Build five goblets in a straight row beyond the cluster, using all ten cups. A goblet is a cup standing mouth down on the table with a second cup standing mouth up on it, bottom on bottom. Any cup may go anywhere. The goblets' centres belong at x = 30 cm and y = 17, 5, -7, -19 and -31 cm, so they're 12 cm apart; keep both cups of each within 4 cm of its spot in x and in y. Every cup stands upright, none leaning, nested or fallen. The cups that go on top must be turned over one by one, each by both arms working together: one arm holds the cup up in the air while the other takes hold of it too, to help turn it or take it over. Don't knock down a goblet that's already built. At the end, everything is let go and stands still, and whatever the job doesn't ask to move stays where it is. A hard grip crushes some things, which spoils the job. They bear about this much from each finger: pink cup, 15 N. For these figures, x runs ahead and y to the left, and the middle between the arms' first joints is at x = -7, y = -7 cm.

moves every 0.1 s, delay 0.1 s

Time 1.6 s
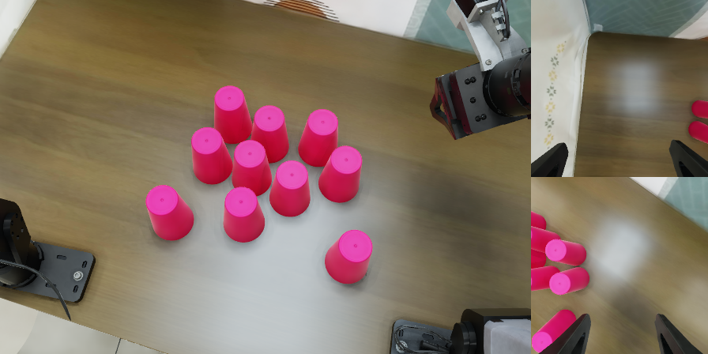C567 R552631330485590542594500534064 L414602364510588547598501479092

R463512512505490503500
R457519512504489503500
R466518510502493503500
R468517511502497502500
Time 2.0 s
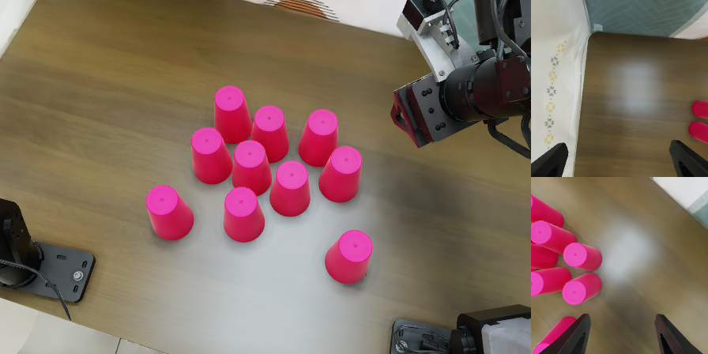C567 R541636332479588541589500546064 L414602364510588547598501479092

R466517513503499502500
R461521513503499502500
R469518511
R473515512502502501500
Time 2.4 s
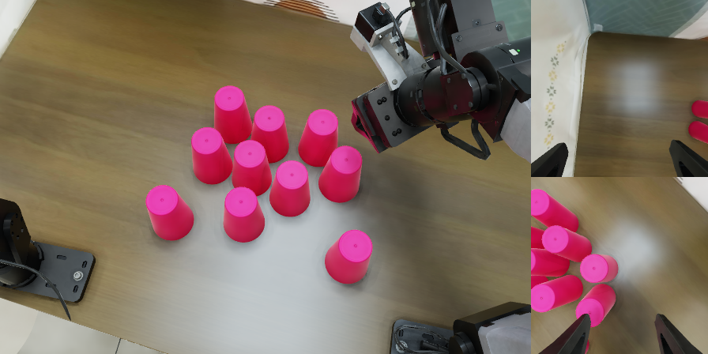C567 R530643334475588540585501552064 L414602364510588547598501479092

R476511512503503501500
R476512510502503501500
R479511509502503501500
R483509507502504501500
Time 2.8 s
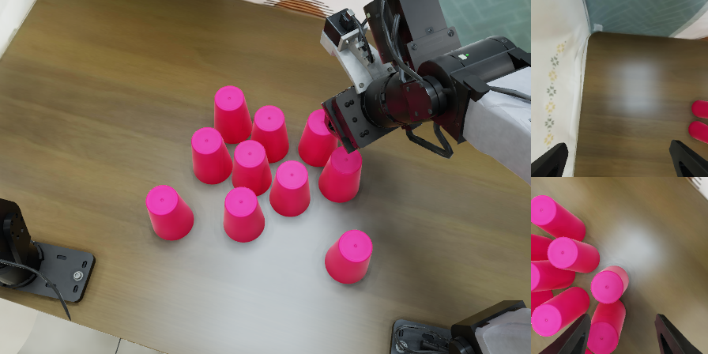C567 R522647336475588540585501553064 L414602364510588547598501479092

R486508506502503501500
R489507505501503501500
R492506504
R492507503
